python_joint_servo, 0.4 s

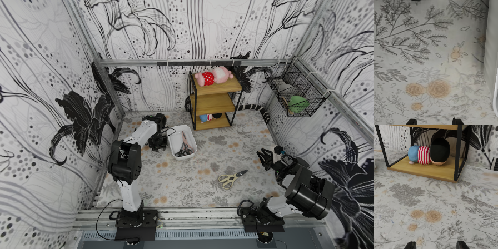R joints -42 82 15 40 -69 -25, 293 -362 133, 87 47 -16, 48 -88 -2, 35. L joints -14 109 87 -70 4 -24, 333 214 109, -3 -3 -100, 17 -98 3, 27. Camera -128 62 893, 64 -1 -77, -1 -100 -1
right.servo_j([-0.736, 1.436, 0.264, 0.690, -1.201, -0.433])
right.gripper.move(0.035)
left.servo_j([-0.249, 1.904, 1.513, -1.214, 0.064, -0.417])
left.gripper.move(0.027)

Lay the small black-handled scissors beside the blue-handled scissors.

right.gripper.move(0.036)
left.servo_j([-0.397, 2.067, 1.735, -1.306, 0.081, -0.639])
